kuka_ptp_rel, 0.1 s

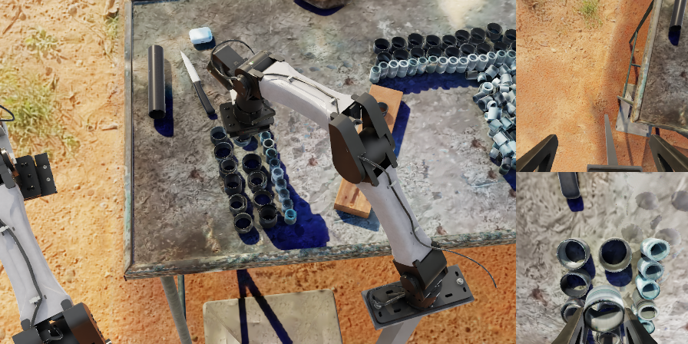R joints 29 131 118 -66 2 29, 430 -70 72, 17 8 -98, 1 -100 -8, 39. L joints 13 78 98 -83 6 10, 281 362 295, 46 1 -89, 3 -100 0, 92. Camera -361 130 1255, 50 -15 -86, -28 -96 0

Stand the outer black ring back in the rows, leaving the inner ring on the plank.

R: PTP_REL {A1 0.11, A2 -0.05, A3 -0.06, A4 -0.02, A5 -0.01, A6 -0.07}
R: GRIP(31.1)
